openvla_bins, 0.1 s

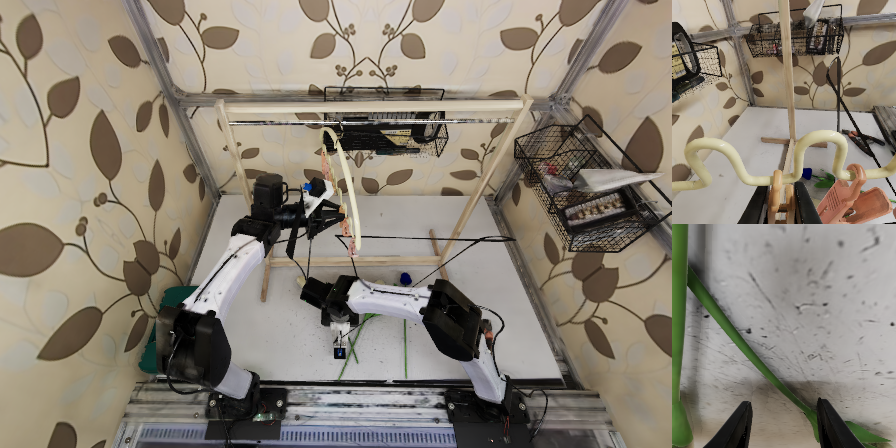R 13 279 903, 2 44 90, -100 0 2, 46. L 12 -26 742, 96 -6 27, 21 81 -55, 18. Camera 900, 0 -63 -77

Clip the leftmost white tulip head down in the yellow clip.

128 129 130 128 128 128 125 128 128 128 126 128 127 21
